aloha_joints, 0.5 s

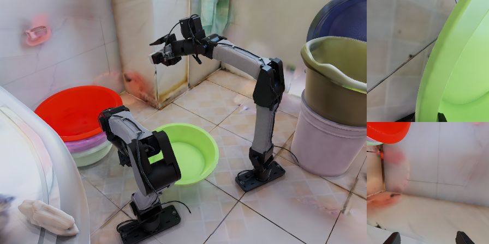R joints 22 95 101 -26 -14 -92, 453 -1 392, 75 57 -33, 30 15 94, 57. L joints 5 65 52 -78 26 15, 159 177 138, 1 -43 -90, -15 -89 42, 17. Camera -491 362 875, 68 -35 -64, -45 -89 0
[0.094, 1.129, 0.903, -1.367, 0.452, 0.258, 0.18, 0.383, 1.654, 1.769, -0.451, -0.244, -1.610, 0.62]

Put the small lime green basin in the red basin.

[0.281, 1.134, 1.245, -1.528, 0.548, -0.038, 0.00, 0.383, 1.654, 1.769, -0.451, -0.244, -1.610, 0.63]
